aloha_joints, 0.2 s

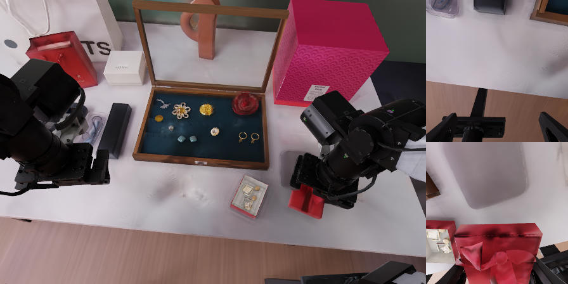R joints 22 78 54 -66 0 48, 199 -230 87, 0 1 -100, -45 -89 -1, 67. L joints -18 82 68 -76 0 -20, 224 238 132, 0 0 -100, 3 -100 0, 94. Camera 55 -1 553, 51 -5 -86, -5 -100 3
[-0.308, 1.432, 1.184, -1.328, 0.003, -0.342, 0.99, 0.376, 1.365, 0.946, -1.155, -0.008, 0.840, 0.71]

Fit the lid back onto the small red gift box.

[-0.308, 1.432, 1.184, -1.328, 0.003, -0.342, 1.00, 0.498, 1.404, 0.982, -1.146, 0.001, 1.028, 0.60]
